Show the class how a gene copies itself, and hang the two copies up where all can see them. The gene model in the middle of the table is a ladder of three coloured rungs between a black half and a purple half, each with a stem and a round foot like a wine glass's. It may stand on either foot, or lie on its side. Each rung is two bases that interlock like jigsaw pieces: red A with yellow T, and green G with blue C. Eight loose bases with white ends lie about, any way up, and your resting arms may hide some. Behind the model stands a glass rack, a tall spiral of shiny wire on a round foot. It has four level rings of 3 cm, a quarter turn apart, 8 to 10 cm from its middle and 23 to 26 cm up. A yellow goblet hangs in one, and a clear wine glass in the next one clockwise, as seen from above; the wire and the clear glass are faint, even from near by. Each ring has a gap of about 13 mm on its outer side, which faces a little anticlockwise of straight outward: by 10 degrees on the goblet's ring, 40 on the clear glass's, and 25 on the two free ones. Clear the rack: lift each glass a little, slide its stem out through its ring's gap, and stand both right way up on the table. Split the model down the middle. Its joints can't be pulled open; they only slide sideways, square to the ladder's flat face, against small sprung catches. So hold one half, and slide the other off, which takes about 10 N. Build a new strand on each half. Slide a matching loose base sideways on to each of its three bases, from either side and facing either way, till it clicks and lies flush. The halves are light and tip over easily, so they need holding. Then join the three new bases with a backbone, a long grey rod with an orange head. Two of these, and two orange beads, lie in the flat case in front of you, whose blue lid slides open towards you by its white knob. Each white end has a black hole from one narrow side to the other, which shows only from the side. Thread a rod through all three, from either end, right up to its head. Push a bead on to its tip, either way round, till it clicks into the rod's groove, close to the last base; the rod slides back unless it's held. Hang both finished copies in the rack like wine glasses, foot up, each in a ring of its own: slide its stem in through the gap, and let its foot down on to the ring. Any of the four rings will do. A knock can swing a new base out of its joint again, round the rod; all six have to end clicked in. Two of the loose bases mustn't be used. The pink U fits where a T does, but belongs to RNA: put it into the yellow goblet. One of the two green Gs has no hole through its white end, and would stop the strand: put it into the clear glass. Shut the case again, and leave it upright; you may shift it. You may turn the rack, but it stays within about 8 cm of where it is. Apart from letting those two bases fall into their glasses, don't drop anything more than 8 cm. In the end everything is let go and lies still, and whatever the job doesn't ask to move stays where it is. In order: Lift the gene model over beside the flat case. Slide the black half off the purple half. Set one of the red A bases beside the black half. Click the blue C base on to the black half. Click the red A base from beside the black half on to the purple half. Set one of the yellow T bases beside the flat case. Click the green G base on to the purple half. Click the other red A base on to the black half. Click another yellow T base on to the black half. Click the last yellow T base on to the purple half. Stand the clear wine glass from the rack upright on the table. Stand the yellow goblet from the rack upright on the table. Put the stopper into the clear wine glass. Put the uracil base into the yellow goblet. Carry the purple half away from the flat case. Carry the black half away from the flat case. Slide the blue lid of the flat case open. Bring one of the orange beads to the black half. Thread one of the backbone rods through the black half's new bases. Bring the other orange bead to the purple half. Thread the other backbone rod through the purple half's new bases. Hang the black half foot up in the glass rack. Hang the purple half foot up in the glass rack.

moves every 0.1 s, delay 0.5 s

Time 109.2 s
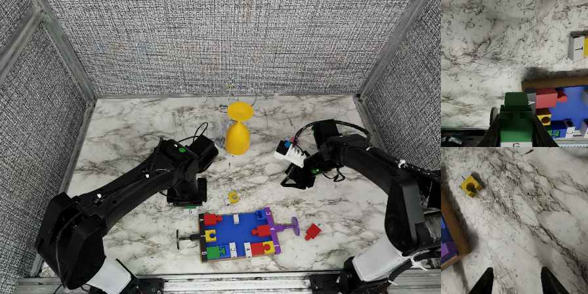C556 R553689349449585509548520586049 L480682325501600504600499497029

R538482482500533490500 L552500493502553499490
R522489490500521495500 L551503490502552499490
R511493496502512499500 L550505488502551500490
R504493501504507501500 L542512489502542500490
R501492504505504502500 L534517491501534499490
